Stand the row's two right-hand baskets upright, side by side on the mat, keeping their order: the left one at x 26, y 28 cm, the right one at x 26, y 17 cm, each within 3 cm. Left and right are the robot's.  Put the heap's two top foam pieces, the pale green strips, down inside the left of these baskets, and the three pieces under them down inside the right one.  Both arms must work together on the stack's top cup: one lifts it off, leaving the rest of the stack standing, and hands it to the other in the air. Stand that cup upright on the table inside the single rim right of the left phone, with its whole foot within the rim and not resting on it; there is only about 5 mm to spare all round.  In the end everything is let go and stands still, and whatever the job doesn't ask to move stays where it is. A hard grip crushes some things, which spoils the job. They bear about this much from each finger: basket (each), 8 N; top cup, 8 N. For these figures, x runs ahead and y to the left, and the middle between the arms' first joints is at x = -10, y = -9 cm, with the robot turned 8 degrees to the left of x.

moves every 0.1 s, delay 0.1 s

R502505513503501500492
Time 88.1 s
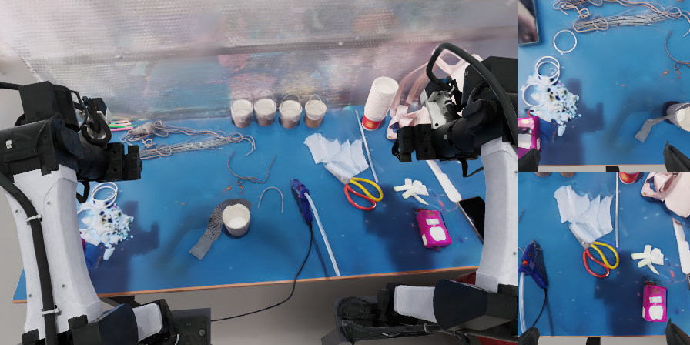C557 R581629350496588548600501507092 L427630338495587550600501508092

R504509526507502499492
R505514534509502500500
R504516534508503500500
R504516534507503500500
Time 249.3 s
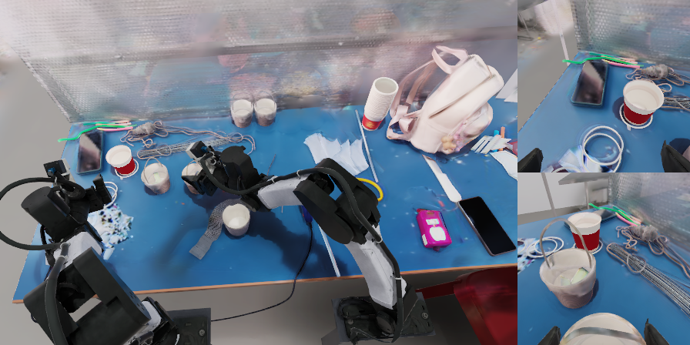C557 R450682373413528542543500590060 L386668354468535588594500535088

R497500498
hold
hold
hold
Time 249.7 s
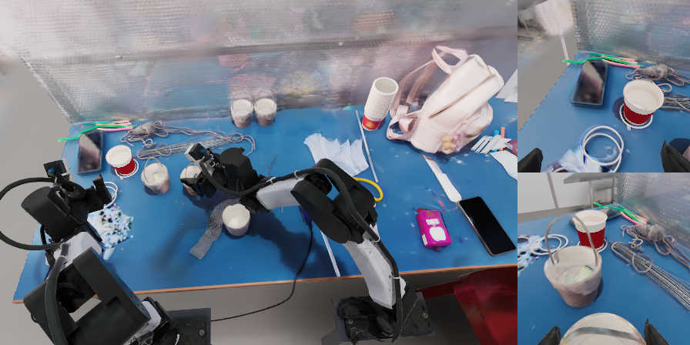C557 R449682372412528540541499591060 L386668354468535588594500535088

hold
hold
R500500501500500500526
R500500501500500500526
R500500501500500500514
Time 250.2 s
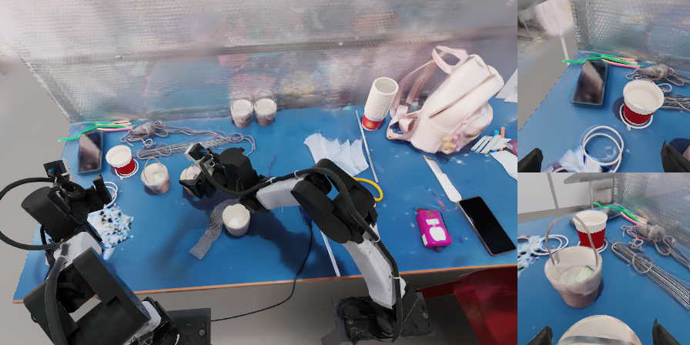C557 R449682372412527540541499591078 L386668354468535588594500535088

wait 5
R507496499
R514490498499501499500
R519481495497501495500
R524471492496501492500
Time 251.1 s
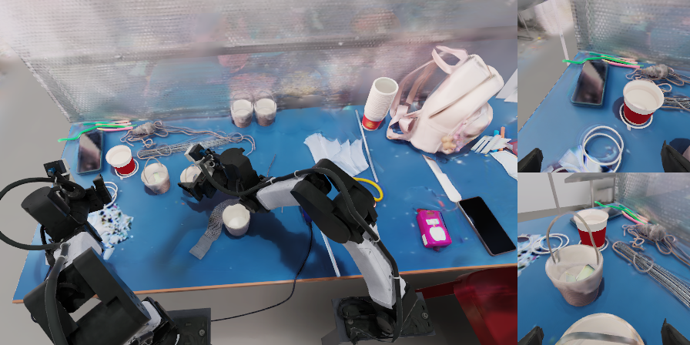C557 R449684371413531539540500591086 L386668354468535588594500535088

R524450493498501492500
R525440494499501491500
R525442497499501491500
R522442501500502492500
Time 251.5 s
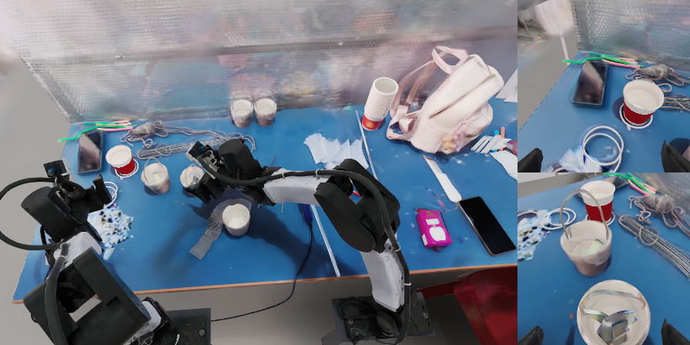C557 R456679365419549533539503592086 L386668354468535588594500535088

R519448505502502495500
R516455506503502497500
R513466508504503499500
R511474508504503501500
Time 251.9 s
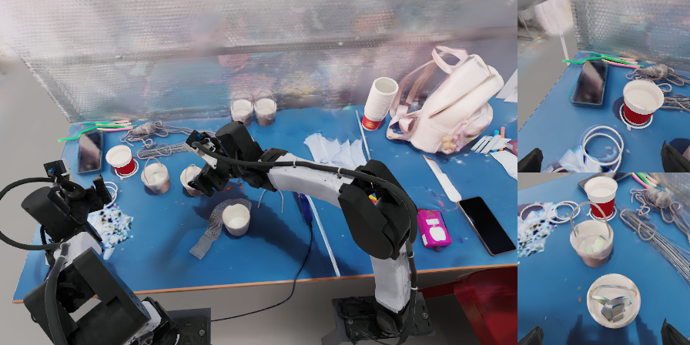C557 R459670364424558529538503593086 L386668354468535588594500535088

R510477508505503502500
R510478507504504502500
R511478508504504502500
R511478507504504502500
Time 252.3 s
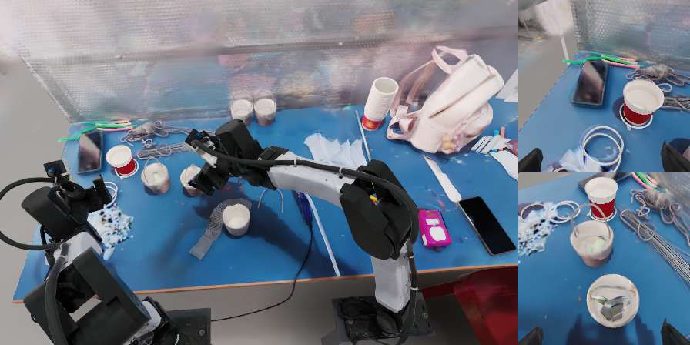C557 R459669364424558530538502593086 L386668354468535588594500535088

R509481506503503502500
R506490503
R503501501
R502505500
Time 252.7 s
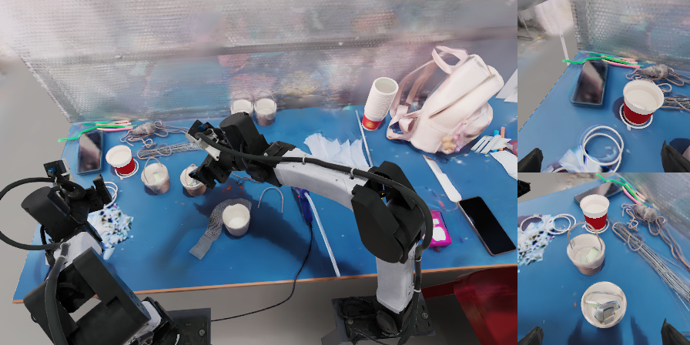C557 R461662366423554534540500592086 L386668354468535588594500535088

R501505500
R501505499
R501504500
R501504499
R501504499
R500504499
R500503499
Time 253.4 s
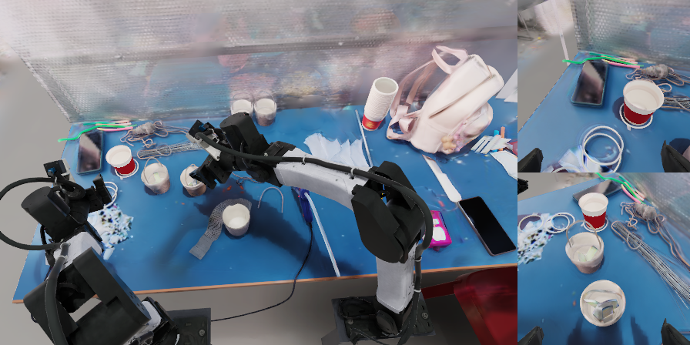C557 R461663366424555534540500592086 L386668354468535588594500535088

R500503499
R500503499
hold
hold
hold
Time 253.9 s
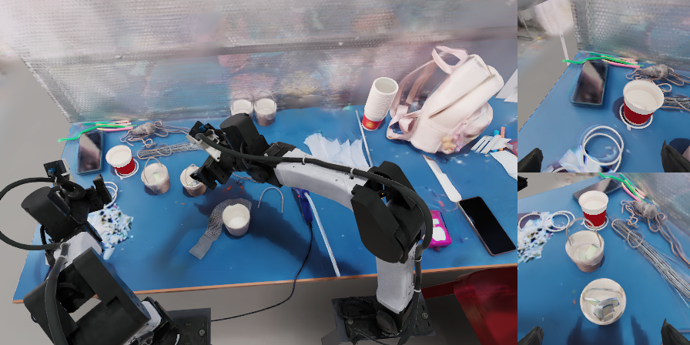C557 R462663366424555533540500592086 L386668354468535588594500535088

hold
hold
hold
hold
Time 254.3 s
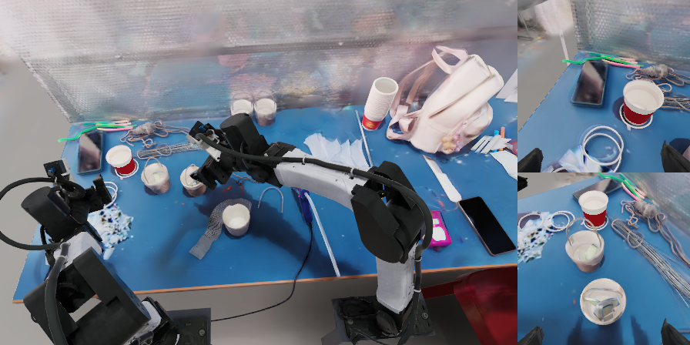C557 R462663366424555533540500592086 L386668354468535588594500535088

hold
hold
hold
hold
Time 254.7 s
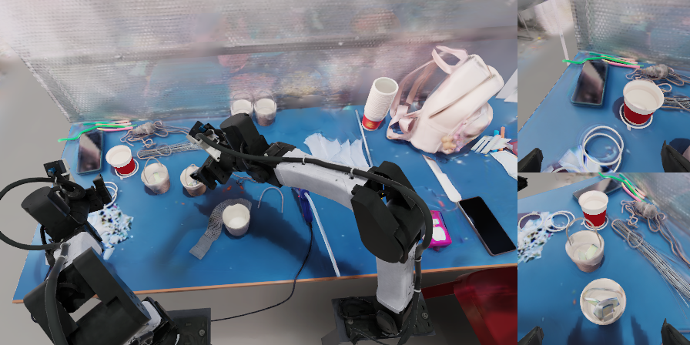C557 R462663366424555533540500592086 L386668354468535588594500535088

hold
hold
hold
hold
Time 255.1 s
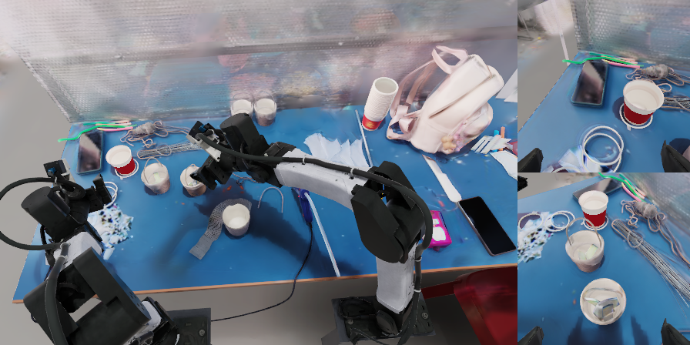C557 R462663366424555533540500592086 L386668354468535588594500535088

done
